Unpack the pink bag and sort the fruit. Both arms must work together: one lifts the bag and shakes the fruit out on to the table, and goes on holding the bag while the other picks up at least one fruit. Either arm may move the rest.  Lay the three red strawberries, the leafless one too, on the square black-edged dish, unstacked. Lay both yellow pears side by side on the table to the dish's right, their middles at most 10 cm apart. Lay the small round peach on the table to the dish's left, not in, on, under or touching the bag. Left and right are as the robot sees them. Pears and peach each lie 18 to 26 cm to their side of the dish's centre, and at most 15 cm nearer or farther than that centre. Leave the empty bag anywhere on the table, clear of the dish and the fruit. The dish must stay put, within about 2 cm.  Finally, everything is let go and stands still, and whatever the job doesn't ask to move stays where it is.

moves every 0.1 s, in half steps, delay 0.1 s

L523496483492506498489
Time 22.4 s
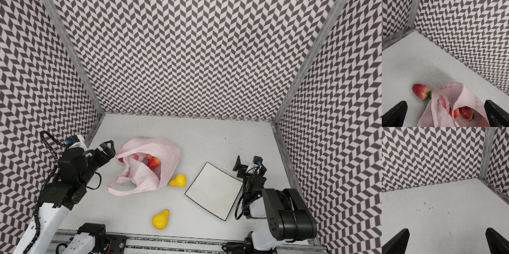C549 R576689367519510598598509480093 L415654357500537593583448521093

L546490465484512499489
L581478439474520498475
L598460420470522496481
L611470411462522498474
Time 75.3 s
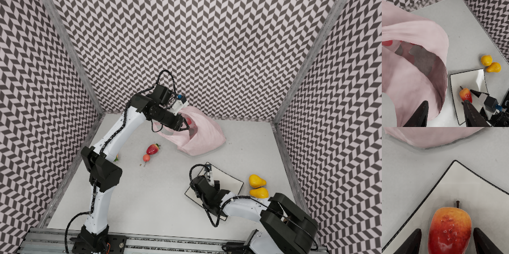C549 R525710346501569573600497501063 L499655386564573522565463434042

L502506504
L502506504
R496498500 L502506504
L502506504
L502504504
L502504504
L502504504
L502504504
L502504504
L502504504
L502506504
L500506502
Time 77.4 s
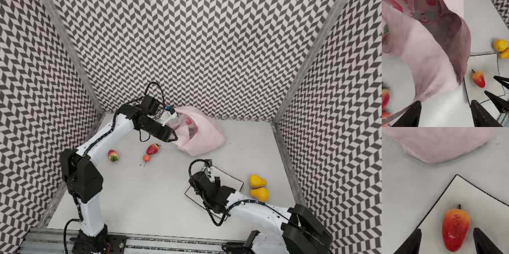C549 R522690345499567574600502500063 L477664378559577525568469434065

R590398503460530474500 L364502478552520499516
R605412506452532471500 L376546495546522503509
R596434500448528471500 L416590533538522506505
R584446495446524475500 L449612561534522506500
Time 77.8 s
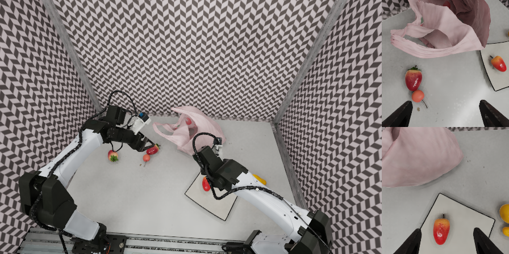C549 R533666352516574566598494482063 L453672376558573536567482428080

R571460486451518479500 L480606577532522504500
R563464484453516483500 L489606581530518504500
R545492475463510486500 L490588573526514502500
R528510470469504490500 L488570565524510503500
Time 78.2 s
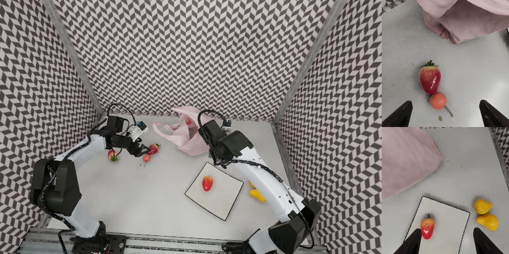C549 R542654356528580553595485473063 L448692386557572538563491423081

R516526467476500493500 L495534544522508499500
R509524477482500497500 L501510522516508497500
R503520486486500499500 L504496506510508497500
R503518490488500499500 L506494500506506498500
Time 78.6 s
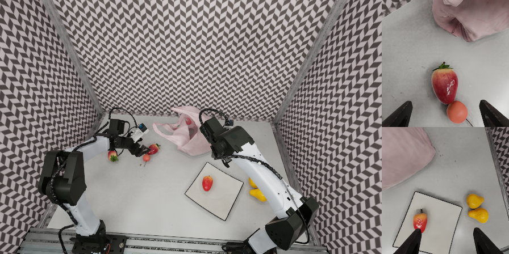C549 R544656353530583548595480475063 L447697392557570543562497421081

R502516492490500501500 L506496496504506498500
R502510496494500500500 L506498496504504496500
R502506498 L504498496
L502500494
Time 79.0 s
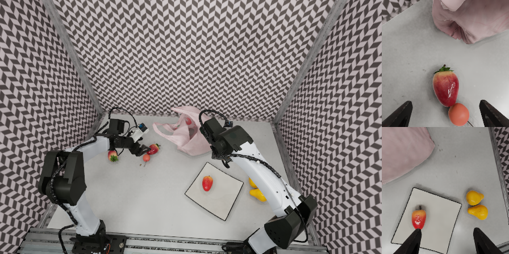C549 R544657352530584544595479476063 L448697392559569543560498420081

L500498496
hold
hold
hold
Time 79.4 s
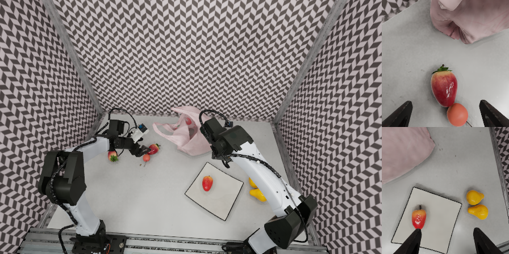C549 R544657352530585544595480475063 L448697392560568542560498420081

L500496500
L500496500
L500496500
L500496500
L500496500
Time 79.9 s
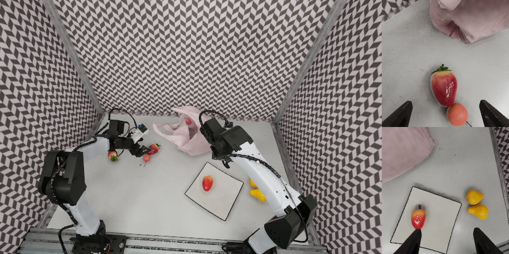C549 R544658352530585544595479476063 L448697392560568542560498420081

L500496500
L500496500
L500496500
hold
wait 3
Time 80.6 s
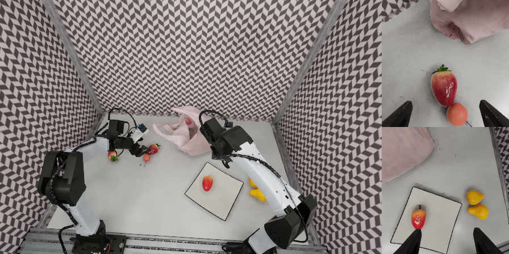C549 R544658352530585544595479476063 L448696392560568543560498420081

hold
L511526509498484500500
L519552519498468500500
L524576527498464502500
L528582538500466502500
L519578549504474502500
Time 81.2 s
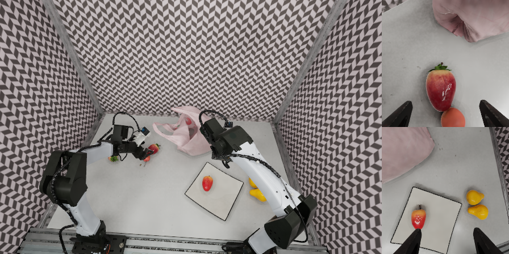C549 R544658352530585544595479476063 L452704392555569548568497427081

L511578545502480502500
L506560536502486502500
L508546528502492502500
L507534522502494502500
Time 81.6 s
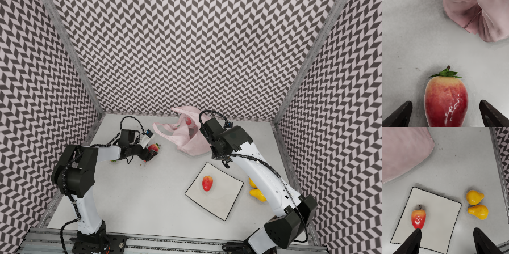C549 R544658352530585544595479476063 L453713396551568552573497432081

L507532516
L505528512
L502526508
L502524506
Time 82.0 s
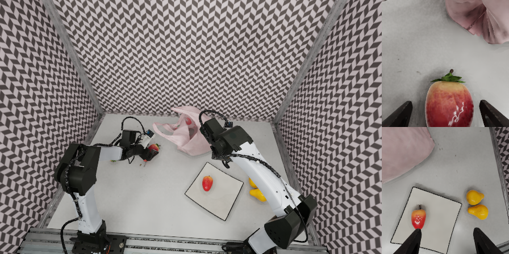C549 R544658352530585544595479476063 L453714398551567554573498432081

L502526506
L502526504496498504460
L502526504496498504460
L502522504496498504460
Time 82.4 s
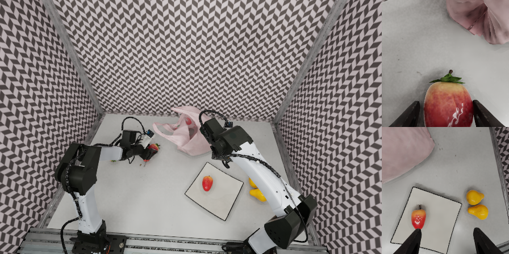C549 R544658352530585544595479476063 L454715398551567554574499432053

L500518502496498502460
L498518500494498502460
L496518496494498502460
L496518494494498502490
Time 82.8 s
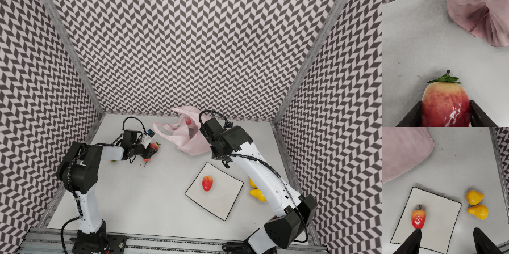C549 R544658352530585544595479476063 L454715400551566555574499432053

L496518492494498504490
L496518492494498504490
L495516490492498504490
L493516490492498502490
L493518490492500502490
